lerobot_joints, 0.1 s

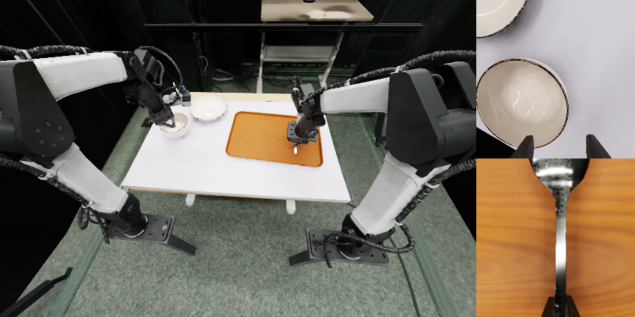R joints 19 106 66 -36 4 24, 360 -201 27, 25 1 -97, -9 -100 -3, 8. L joints -2 96 76 -56 6 59, 354 279 118, 23 -11 -97, -86 -49 -15, 41. Camera -97 -29 559, 56 8 -82, 9 -100 -3
{"right_j1.pos": 18.7, "right_j2.pos": 105.9, "right_j3.pos": 66.0, "right_j4.pos": -36.2, "right_j5.pos": 4.2, "right_j6.pos": 23.6, "right_grip.pos": 8, "left_j1.pos": -2.1, "left_j2.pos": 96.1, "left_j3.pos": 75.7, "left_j4.pos": -56.0, "left_j5.pos": 6.2, "left_j6.pos": 58.6, "left_grip.pos": 44}

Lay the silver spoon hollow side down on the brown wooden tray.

{"right_j1.pos": 18.8, "right_j2.pos": 106.1, "right_j3.pos": 64.3, "right_j4.pos": -34.2, "right_j5.pos": 5.7, "right_j6.pos": 23.3, "right_grip.pos": 0, "left_j1.pos": -1.8, "left_j2.pos": 97.4, "left_j3.pos": 75.8, "left_j4.pos": -57.2, "left_j5.pos": 5.8, "left_j6.pos": 58.5, "left_grip.pos": 45}
